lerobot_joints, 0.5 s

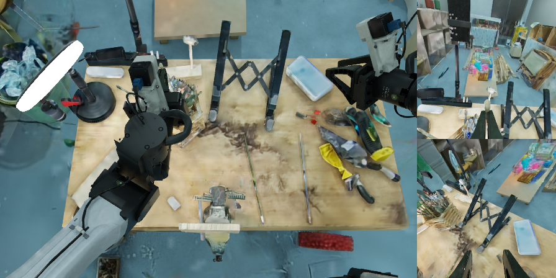R joints -14 85 74 -34 -44 -21, 404 -250 255, 67 55 -50, 53 -82 -19, 36. L joints -35 82 50 24 -28 -11, 408 77 271, 99 -12 -11, -11 -98 14, 4. Camera 65 22 816, 37 -3 -93, -8 -100 0
{"right_j1.pos": -14.1, "right_j2.pos": 85.0, "right_j3.pos": 74.1, "right_j4.pos": -33.6, "right_j5.pos": -44.2, "right_j6.pos": -21.3, "right_grip.pos": 39, "left_j1.pos": -35.3, "left_j2.pos": 82.2, "left_j3.pos": 50.5, "left_j4.pos": 24.3, "left_j5.pos": -27.9, "left_j6.pos": -11.5, "left_grip.pos": 4}

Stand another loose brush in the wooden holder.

{"right_j1.pos": -14.1, "right_j2.pos": 85.0, "right_j3.pos": 74.1, "right_j4.pos": -33.6, "right_j5.pos": -44.2, "right_j6.pos": -21.3, "right_grip.pos": 39, "left_j1.pos": -35.3, "left_j2.pos": 84.9, "left_j3.pos": 47.4, "left_j4.pos": 28.4, "left_j5.pos": -27.4, "left_j6.pos": -11.3, "left_grip.pos": 0}
